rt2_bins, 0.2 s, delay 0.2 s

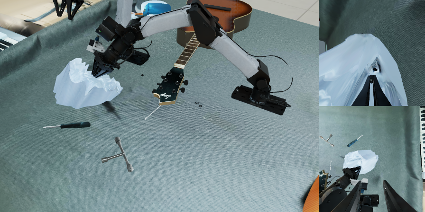R 275 -350 298, 45 1 -89, 1 -100 -1, 48. L 271 -264 72, 49 -48 -73, -78 14 -61, 9. Camera 927 421 716, -65 -39 -66, -52 85 1

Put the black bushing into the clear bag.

0 128 128 128 128 128 128 122 129 127 125 128 128 128 249
